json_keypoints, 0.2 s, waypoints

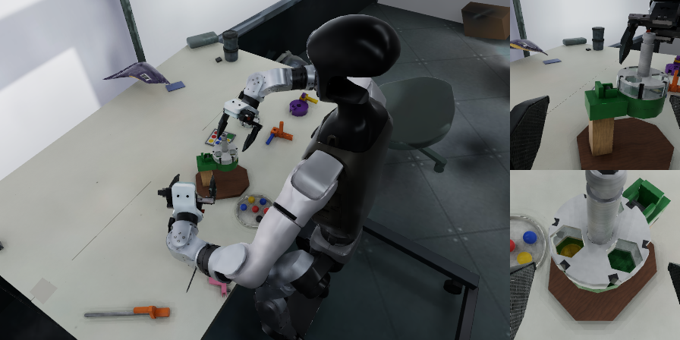R 298 -19 149, 5 76 -65, 100 -5 2, 82. L 286 151 179, 49 -87 3, -87 -49 0, 79. Camera -109 506 825, 34 -54 -77, -84 -53 0
{"right": {"points": [292.0, -109.8, 226.9, 247.4, -16.0, 147.9, 349.3, -21.5, 149.8]}, "left": {"points": [226.8, 255.9, 175.4, 242.5, 127.2, 178.7, 328.5, 175.5, 178.6]}}

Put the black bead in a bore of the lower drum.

{"right": {"points": [288.5, -130.5, 255.4, 264.0, -37.2, 177.8, 324.8, -40.3, 178.8]}, "left": {"points": [226.9, 257.3, 175.9, 242.5, 128.4, 177.9, 329.3, 177.3, 178.1]}}
